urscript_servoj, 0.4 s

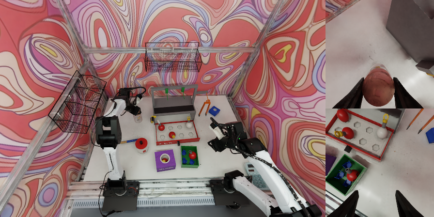R joints 13 47 47 -56 -8 -14, 206 -231 175, 49 27 -83, 49 -87 1, 64. L joints -1 119 98 -45 17 33, 493 254 111, 39 -30 -87, -60 -80 1, 51. Camera -140 69 891, 64 -1 -77, -2 -100 -1
servoj([0.2329, 0.8197, 0.8179, -0.9805, -0.1447, -0.2405]) # right
rq_move(86) # right
servoj([-0.0133, 2.0763, 1.7182, -0.7815, 0.2917, 0.5686]) # left
rq_move(119) # left

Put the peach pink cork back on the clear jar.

rq_move(83) # right
servoj([-0.0103, 2.0622, 1.7119, -0.7895, 0.2933, 0.5724]) # left
rq_move(122) # left
